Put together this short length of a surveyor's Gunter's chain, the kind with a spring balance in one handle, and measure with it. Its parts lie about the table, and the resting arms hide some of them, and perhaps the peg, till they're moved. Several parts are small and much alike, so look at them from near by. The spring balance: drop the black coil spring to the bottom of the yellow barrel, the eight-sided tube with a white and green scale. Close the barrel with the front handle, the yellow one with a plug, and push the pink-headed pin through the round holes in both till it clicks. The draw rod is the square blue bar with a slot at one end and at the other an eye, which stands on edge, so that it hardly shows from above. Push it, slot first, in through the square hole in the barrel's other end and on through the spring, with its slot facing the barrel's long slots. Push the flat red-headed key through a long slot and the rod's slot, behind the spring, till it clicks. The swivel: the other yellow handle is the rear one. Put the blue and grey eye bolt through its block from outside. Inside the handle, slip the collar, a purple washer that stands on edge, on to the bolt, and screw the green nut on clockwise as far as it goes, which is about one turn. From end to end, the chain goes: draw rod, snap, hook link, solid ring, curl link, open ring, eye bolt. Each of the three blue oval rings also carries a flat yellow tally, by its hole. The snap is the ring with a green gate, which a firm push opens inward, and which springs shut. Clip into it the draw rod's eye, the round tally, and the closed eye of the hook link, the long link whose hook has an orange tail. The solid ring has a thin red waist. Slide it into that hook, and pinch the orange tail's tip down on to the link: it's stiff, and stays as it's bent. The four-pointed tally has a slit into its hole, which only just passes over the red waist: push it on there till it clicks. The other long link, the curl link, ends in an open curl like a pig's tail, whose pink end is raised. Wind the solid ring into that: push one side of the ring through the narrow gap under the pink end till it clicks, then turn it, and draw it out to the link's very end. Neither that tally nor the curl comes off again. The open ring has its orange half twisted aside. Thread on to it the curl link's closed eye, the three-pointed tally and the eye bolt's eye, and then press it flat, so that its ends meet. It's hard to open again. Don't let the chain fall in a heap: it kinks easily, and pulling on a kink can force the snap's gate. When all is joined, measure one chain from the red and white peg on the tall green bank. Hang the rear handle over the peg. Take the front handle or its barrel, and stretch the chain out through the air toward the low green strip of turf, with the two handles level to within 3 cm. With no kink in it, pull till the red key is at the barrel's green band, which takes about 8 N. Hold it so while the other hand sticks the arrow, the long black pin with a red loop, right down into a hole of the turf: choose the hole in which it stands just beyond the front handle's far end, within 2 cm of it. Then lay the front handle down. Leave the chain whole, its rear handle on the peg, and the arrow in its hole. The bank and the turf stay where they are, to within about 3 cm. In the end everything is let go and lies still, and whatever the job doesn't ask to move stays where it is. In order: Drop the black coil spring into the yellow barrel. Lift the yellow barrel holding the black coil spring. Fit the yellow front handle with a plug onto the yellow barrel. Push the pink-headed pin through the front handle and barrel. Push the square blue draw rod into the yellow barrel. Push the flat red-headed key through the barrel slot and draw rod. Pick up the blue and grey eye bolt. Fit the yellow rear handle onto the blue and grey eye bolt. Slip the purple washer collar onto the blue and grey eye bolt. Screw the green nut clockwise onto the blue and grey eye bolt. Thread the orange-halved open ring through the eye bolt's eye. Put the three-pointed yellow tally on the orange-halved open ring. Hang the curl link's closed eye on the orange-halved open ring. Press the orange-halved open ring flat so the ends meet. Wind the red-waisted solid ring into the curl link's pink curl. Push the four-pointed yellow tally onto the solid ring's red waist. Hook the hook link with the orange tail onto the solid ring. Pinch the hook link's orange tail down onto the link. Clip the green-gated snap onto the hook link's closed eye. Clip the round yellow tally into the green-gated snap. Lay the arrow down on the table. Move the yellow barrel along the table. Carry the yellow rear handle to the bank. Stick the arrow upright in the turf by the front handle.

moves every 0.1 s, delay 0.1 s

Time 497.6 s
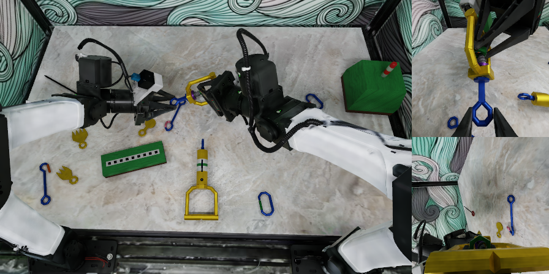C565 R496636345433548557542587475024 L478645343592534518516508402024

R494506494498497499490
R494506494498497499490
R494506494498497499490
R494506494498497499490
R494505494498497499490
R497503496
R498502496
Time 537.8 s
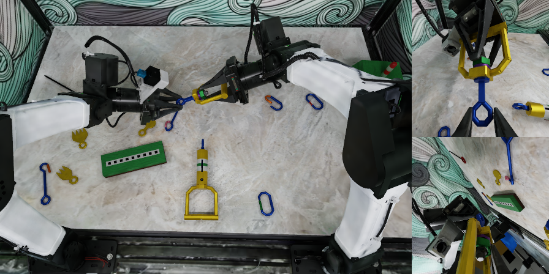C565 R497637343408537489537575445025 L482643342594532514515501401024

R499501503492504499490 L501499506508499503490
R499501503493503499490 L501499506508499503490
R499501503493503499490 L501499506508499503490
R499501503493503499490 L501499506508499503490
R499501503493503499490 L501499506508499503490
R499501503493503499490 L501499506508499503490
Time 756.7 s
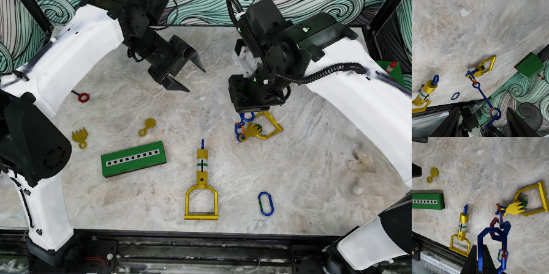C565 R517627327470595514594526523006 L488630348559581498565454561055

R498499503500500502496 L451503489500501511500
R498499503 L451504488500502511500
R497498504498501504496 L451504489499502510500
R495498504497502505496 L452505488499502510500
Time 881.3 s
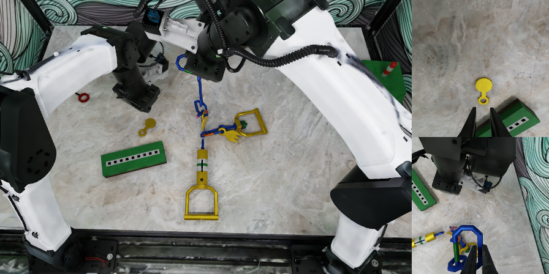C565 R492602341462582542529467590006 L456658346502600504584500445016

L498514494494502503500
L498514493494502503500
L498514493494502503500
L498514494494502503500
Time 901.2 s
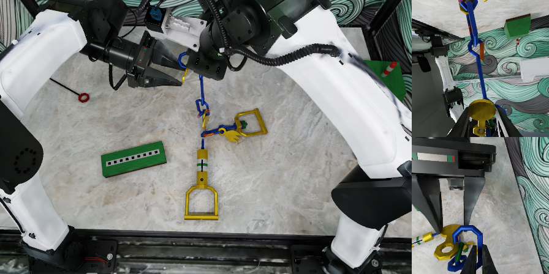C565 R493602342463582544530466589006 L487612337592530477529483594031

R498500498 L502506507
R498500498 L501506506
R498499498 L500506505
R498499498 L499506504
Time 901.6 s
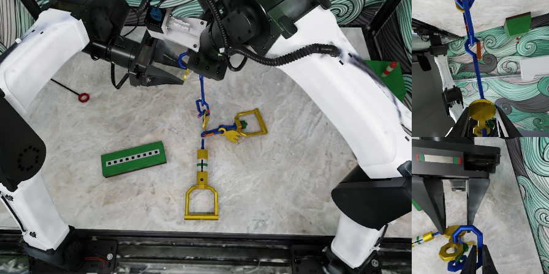C565 R493602342463582544530466589006 L488612338593529476529483594031

R497500498 L499506504
R497499499 L499506504
R497499499 L499506504
R497499499 L499506504
R497499499 L499506504
R497499499 L499506504
R497499499 L499506503
R497499499 L499506502
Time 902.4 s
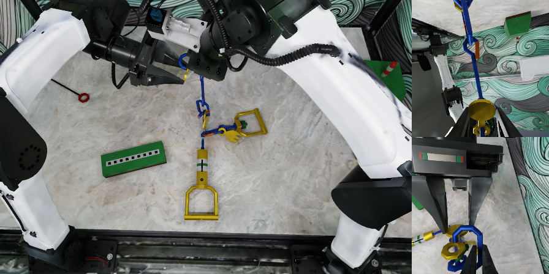C565 R494602342464583543530467589006 L488612338593529476529483594031

R496498499 L499506502
R496498500 L500505501
R497498500 L500505501
R496498500 L499505501
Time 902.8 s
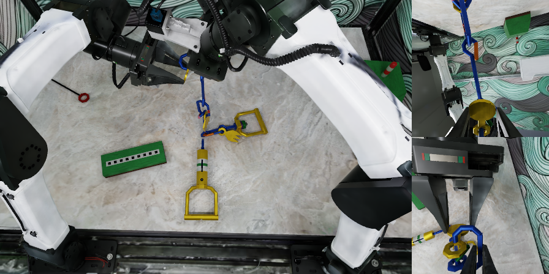C565 R494603342464583543530467589006 L488612338593529476529482594031

R496498500 L499504501
R496498500 L499504500
R496498500 L499504500
R496498500 L498504500
R496498500 L498503500
R496498500 L499503499
R496498500 L499503499
R496498500 L499503499
R496498500 L498503500
R496498500 L498503499
R496498500 L498503499
R496498500 L496504500499497501490
R496498500 L494505501499495501490
R496497501 L494505500499496501490
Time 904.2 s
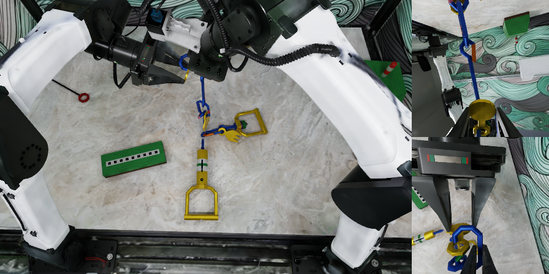C565 R494603341464584542530468590006 L488615340593528477528483595031

R495496502502500502496 L495498498501497501490
R495496503503500502496 L496494497502498501490
R496496504503500502496 L495494496
R496496504502500502496 L495493495
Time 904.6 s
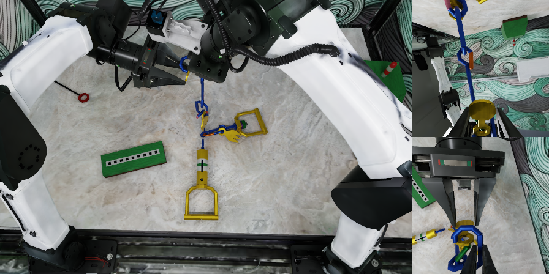C565 R494603341464584541530468590006 L488616340594528478527484595031

R496496503502500502496 L495493494
R496496503502500502496 L496493493
R496496503502500502496 L497493492
R496496503502500502496 L497493492
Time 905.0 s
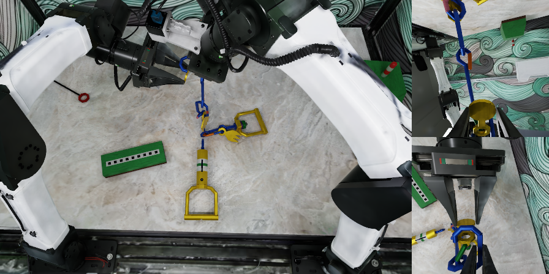C565 R494603341464584541530468590006 L487616341594528479526483595031

R496496503502500502496 L497493492
R496496503502500502496 L497492492
R498497504 L497492492
R502498504 L498492493
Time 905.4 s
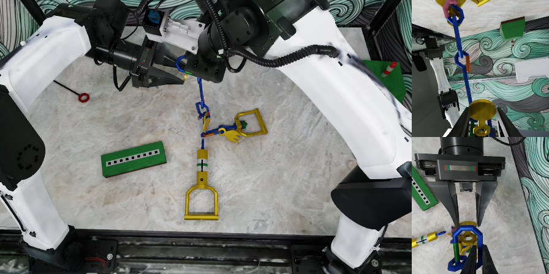C565 R492602341461582542529468590006 L487616341594528480526483595031

R503499504 L498493494
R504500503 L498494494
R504500503 L498494494
R504500503 L498494494
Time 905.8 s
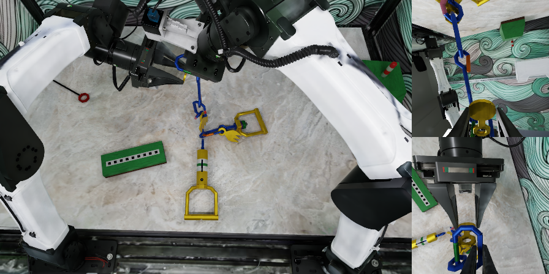C565 R492602341461582542529468590006 L487616341594528480526483595031

R504500503 L498493494
R504500503 L498493494
R504500503 L498493494
R504500503 L498493494
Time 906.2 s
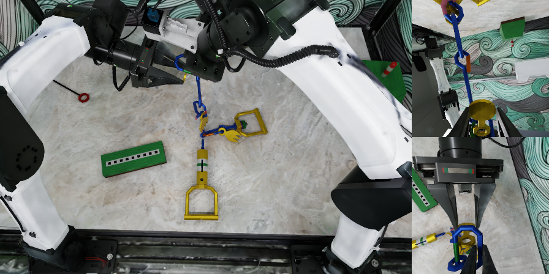C565 R492602341461582542529468590006 L487616341594528480526483595031

R504500503 L498493494
R504500503 L498494495
R504501503 L499495496
R504502503 L499497497
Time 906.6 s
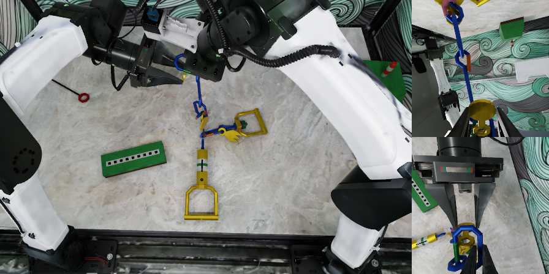C565 R491601341460582542529468590006 L486615340593530481525482595031

R503502503 L500497497
R503502503 L500497497
R503502503 L500497497
R503502503 L500497497
R503503503 L500497497
R503503503 L500497497
R503503503 L499497498
R503503503 L499497498
R503503503 L500497497
R503503503 L500497497
R503503502 L497503498499500501490
R503503502 L494509499498499503490
R503503502 L492512494498499502490
R502503502 L492513488
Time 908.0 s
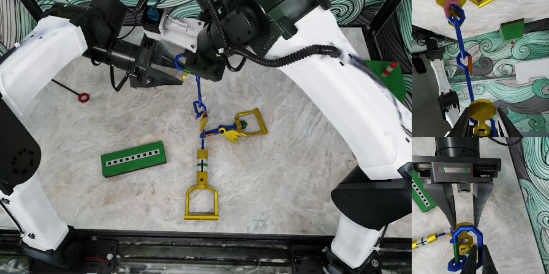C565 R492601341461582543530467590006 L486617339593531480525484595031

R502503502 L491510484
R501503501 L492504484
R501502501 L495498484504500500490
R501503500 L498496483504501500490
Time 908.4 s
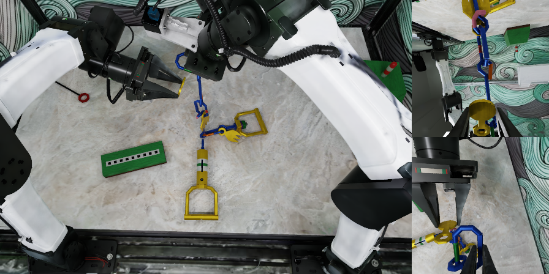C565 R492601341462582543530467590006 L483619332593531480525486596031

R501503500 L500493486503501500490
R500503500 L502491487
R500503500 L502493495
R501503500 L503496500
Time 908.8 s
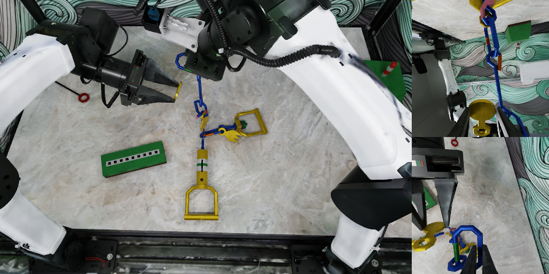C565 R492601341462582543530467589006 L483616329593532481525484596031

R501503500 L504499504
R501503500 L505499506
R500503500 L505498509
R501503500 L506500509
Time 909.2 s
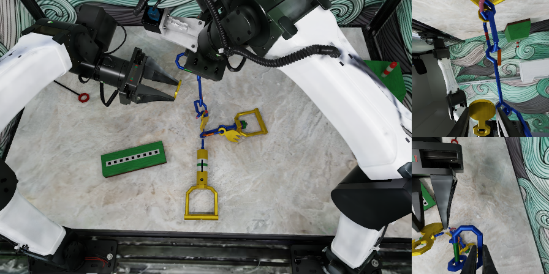C565 R492601341462582543530467589006 L483614330593532482525482595031

R500502500 L506503510
R500503500 L506505510497501501490
R500502500 L505507508497501501490
R501503500 L504507506497500501490
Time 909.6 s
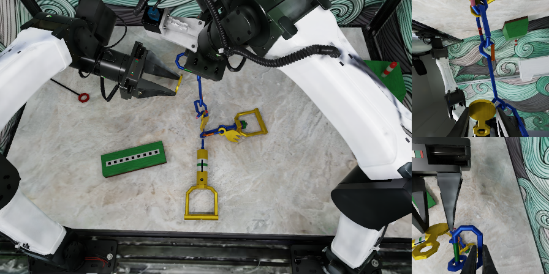C565 R492601341462582543530467589006 L484612332593531482525481595031

R501502500 L504507504497500501490
R501503500 L504507504497501501490
R500503500 L504508503
R500503500 L504507503
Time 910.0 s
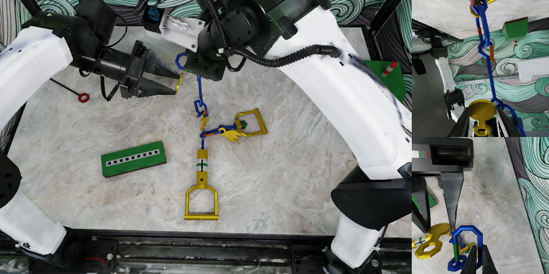C565 R492601341462582543530467589006 L484612332593532482524483595031

R500503500 L504507504
R500503500 L504507504
R500503500 L504507504
R500502500 L504508504
R500502500 L504508504
R500502500 L504508504
R500502500 L504508505
R500502500 L505508505
R500503500 L505506505
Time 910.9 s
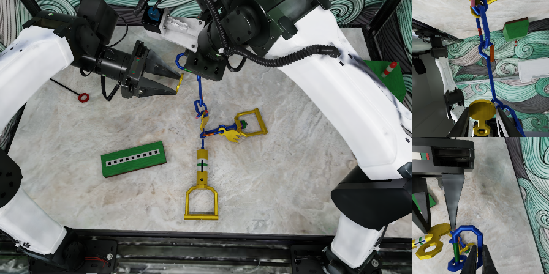C565 R492601341462582543530467589006 L484613332593532481525484596031

R500502500 L505504505
R500502500 L505503506499500500490
R500502500 L504503506
R500502500 L503504505
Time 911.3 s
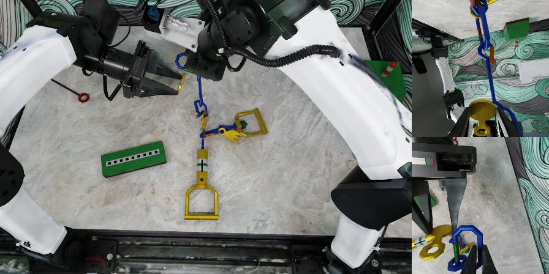C565 R492601341462582543530467589006 L485613332593532481525484596031

R500502500 L503504505
R500502500 L503504505
R500502500 L503504505
R500502500 L503504505
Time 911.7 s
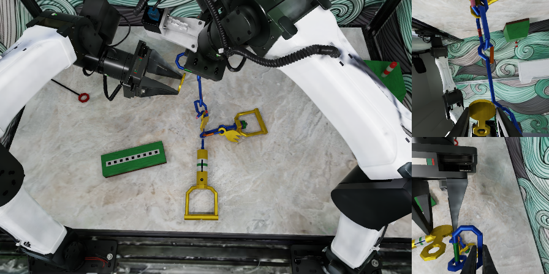C565 R492601341462582543530467589006 L485613332593532481525485596031

R500502500 L503504505
L503504503
R500502500 L502502502
hold
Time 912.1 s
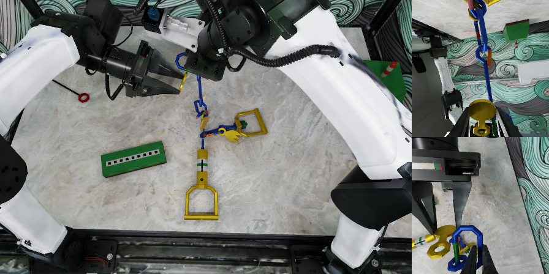C565 R492601341462582543530467589006 L486614333593532481525485596031

R500502500
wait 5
L499500502500501500490
L498500505501501500490
L498500506501502500490
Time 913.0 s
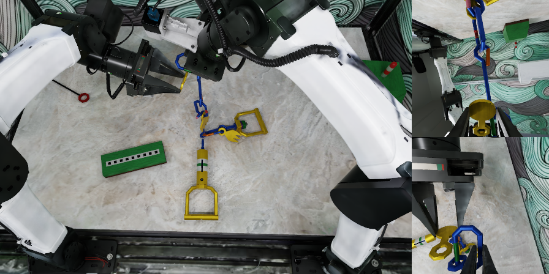C565 R492602342462582543530467589006 L486614334593532480525485596031

L497500504502503500490
R500501498 L497499505
R500501497 L497499504
R499501497 L497499504
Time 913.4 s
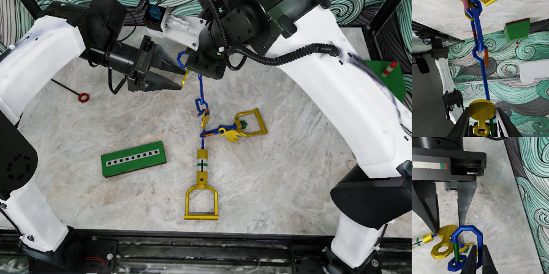C565 R493602343463581544531466589006 L486614336592532478528484595031

R499501496 L498498505
R499501496 L498497506
R499501496 L498497507
R499501496 L498497506
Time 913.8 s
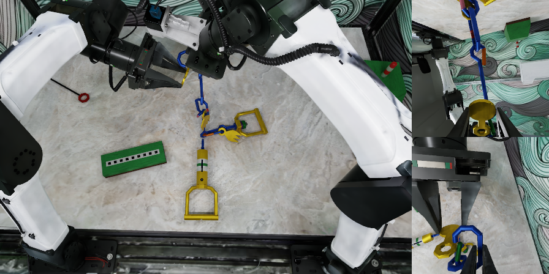C565 R493602343463581545531466589006 L487613337592532477529484594031

R499501495 L497497507
R498501495 L497498505
R499501496 L497499504
R499501495 L496500502
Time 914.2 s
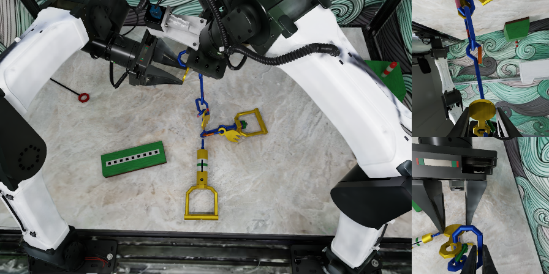C565 R493602343463581545531466589006 L487613338592532477529484594031

R498501496 L496500503
R498501496 L496499503
R498501496 L497499503
R498501496 L497500503
R498501496 L497500503
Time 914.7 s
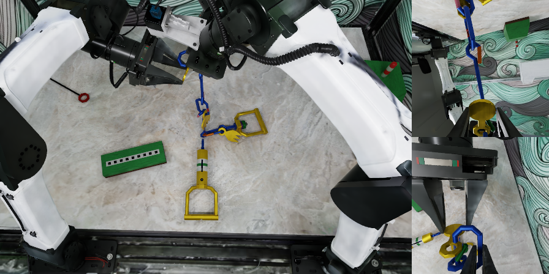C565 R493602343463582544531466589006 L487613338592532477529483594031

R498501496 L496500503
R498501496 L496500502
R498501497 L496500502
R498501496 L496500503
R498501496 L497500503
R498501497 L497500503
R498500496 L497500504
R498500496 L497500504
R498500497 L497500505
R498500497 L497500504
R498500497 L497500504
R497500497 L496500504
R497500497 L495500504
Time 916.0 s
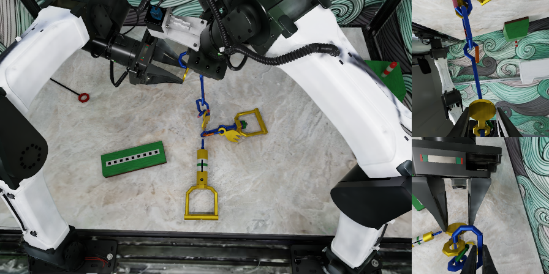C565 R494602342464582544531466589006 L487612339592532477529483594031

R497500497 L494500504
R497499498 L493500503
R497499498 L492499503
R497499498 L491498502
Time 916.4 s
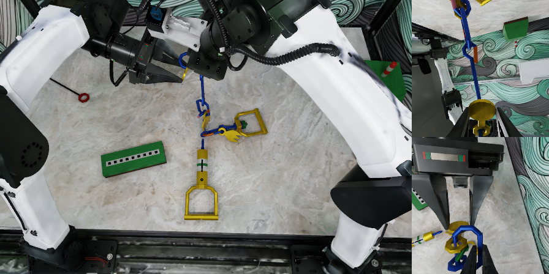C565 R494602342464582543531467589006 L486613339592533477529483594031

R497499498 L492498502
R497499499 L493498502
R498499499 L494498502
R498499500 L494498502
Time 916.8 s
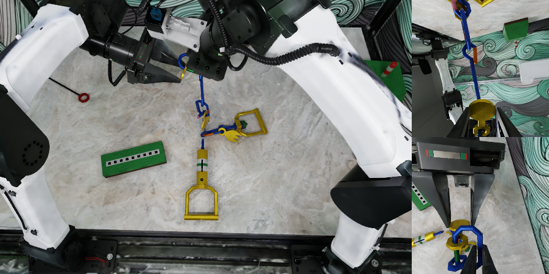C565 R493602342463582543530467590006 L486613339592533477530483594031

R498499500 L494498502
R498499500 L495498502
R498499500 L495498502
R498499500 L495498502
R498499500 L495498502
R498499500 L495498502
R498499500 L495498502
L496498502
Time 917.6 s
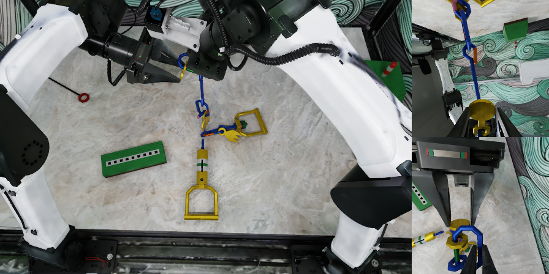C565 R493602342462582543531467589006 L485613340592533477529483594031

L498498501
L499498500
L499498500
L499498500
L499498500
L500498500
L500498501
L500498501
L500498501
L500498501
L501499497500498499490
L504501494501497499490
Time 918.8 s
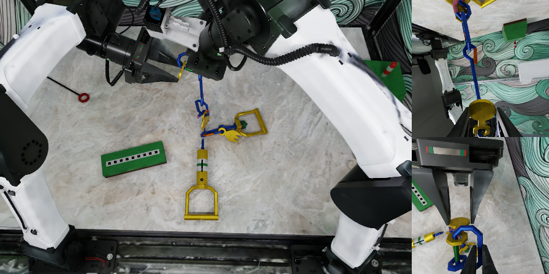C565 R493602342462582543531467589006 L485613340592533478529484594031

L506502493501497500490
L509500495503498501490
R501498501 L508499498504499501490
R502498501 L509501497503499502490
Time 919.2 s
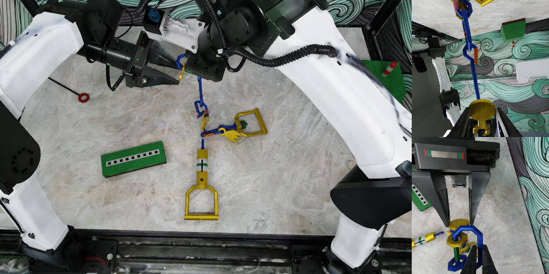C565 R493602342463582543530467589006 L485614339593530480525484595031

R501498500 L510502496502500502490
L510502496502500502490
R500498500 L511502495502500502490
R499498499 L512503494502500502490
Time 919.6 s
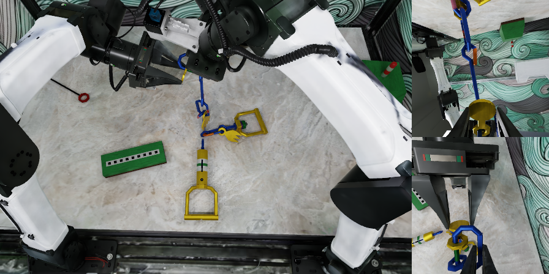C565 R494603342465583543531466589006 L487614339594530481524484596031

R497497499 L512502494503500503490
R496496500501499503496 L510502494503501503490
R495496500501498503496 L509501494503501503490
R496497499 L506501495502501503490
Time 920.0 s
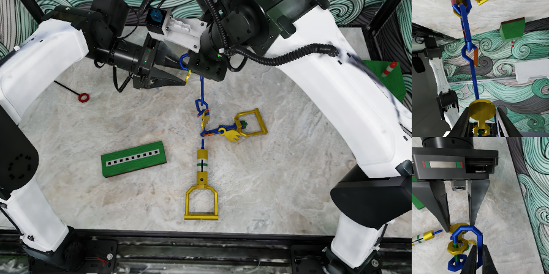C565 R493603342463583543530467589006 L489615339593530481525484595031

R499497499 L503501496502500503490
R499497499 L503501495502500503490
R500497499 L503500495502500502490
R500497499 L503500495502500502490
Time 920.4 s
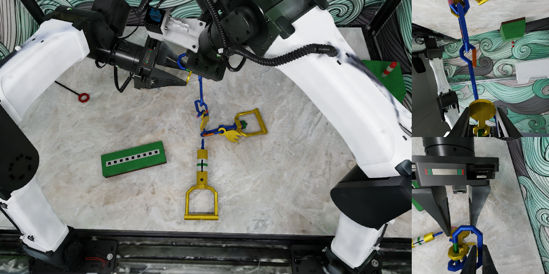C565 R493603342463582543530467589006 L489615339593530481525484595031

R500497498 L503501495502500502490
R500497498 L503500495502500502490
R500497498 L503500495502500502490
R500497498 L503499495502500502490
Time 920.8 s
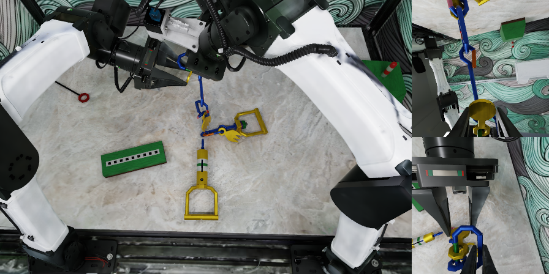C565 R493603342463582543531467589006 L489615339593530481525484596031

R500497498 L503499495502500502490
R500498498 L503499495502500502490
R500498498 L503499495502500502490
R500498498 L503499495502500502490
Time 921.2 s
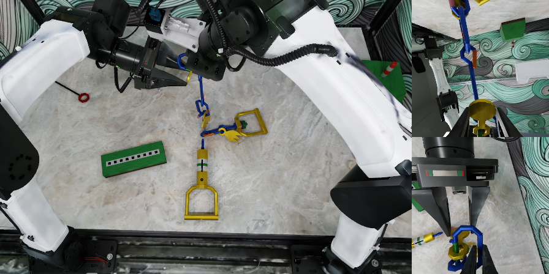C565 R493603342463582543530467589006 L489615339593530481525484596031

R501497498 L503499495502501502490
R501497498 L502498496
R502496499 L501498497
R502496500 L500498498
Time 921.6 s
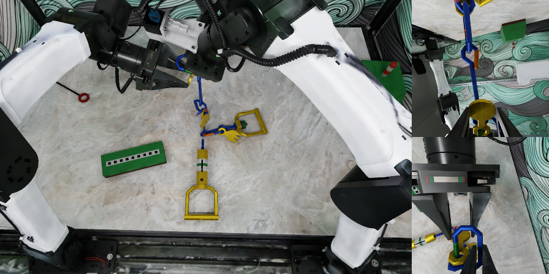C565 R492603342462582542530468590006 L489615338593532481525484595031

R502496500 L500498498
R503496500 L500498498
R502496500 L500498498
R502496500 L500498498501500501514
R503496500 L500498498501500501511
R503496500 L500497498501500500510
R504496502 L500497498
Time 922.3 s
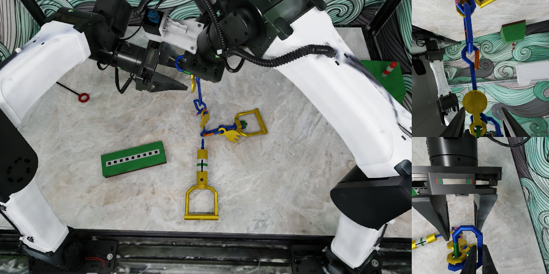C565 R491603341461582541529469590006 L489615338593533481525483595041

R506496503 L500498499
R506496503502502499496 L501498499
R506496503502502499496 L489496501
R506496503502502499496 L478493504
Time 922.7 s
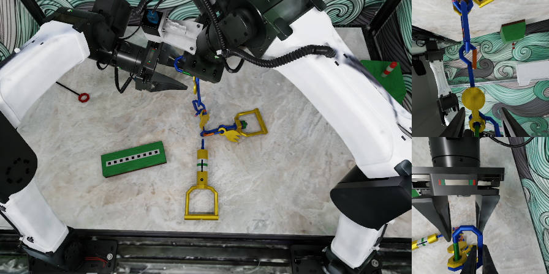C565 R491603341460582541529469591006 L489615338593533481525483595041

R506496503502502499496 L466495508502499502500
R506496503502502499496 L457503513502499504500
R506496503502502499496 L462514511499500505500
R506496503502502499496 L469529512500500510500
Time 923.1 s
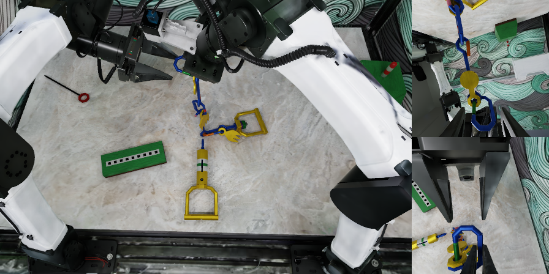C565 R491603341461582541529469590006 L479610343593535486523475594041

R506496503502502499496 L474538512502501514500
R505496502 L479535512503500514500
R504496501 L476537518505500516500
R503496501 L471539521506499517500
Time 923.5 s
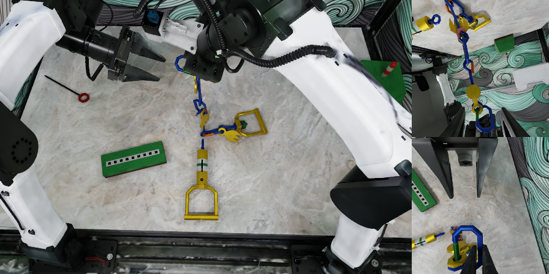C565 R492603342462582542530468590006 L473618345588547488527473593041

R503496501 L472537521505499516500
R502498502499500503496 L469539522505499517500
R501500502497499505496 L468540523506499518500
R499501501496498506496 L469537522506499517500
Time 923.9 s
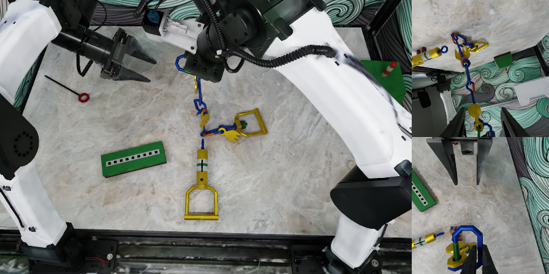C565 R492603341461582541530469590006 L464627352578562495530470591041

R496503503494497510496 L466538522506499517500
R492505504492496513496 L463538523506500518500
R490505503492495514496 L465537522505500517500
R489502502491494516496 L462537522505500518500
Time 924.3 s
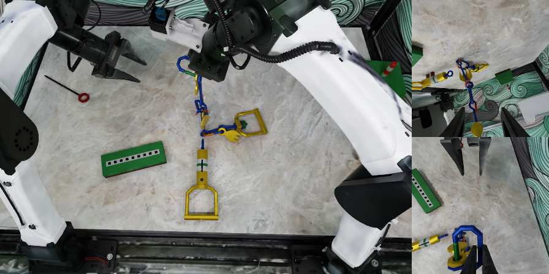C565 R492606343453582534530478593006 L455635358567574501534468589041

R488500500491494518496 L460537521505500519500
R489498500491494518496 L461534520504500518500
R490496499491494519496 L458534520504500519500
R490494499491493520496 L456534520504500520500
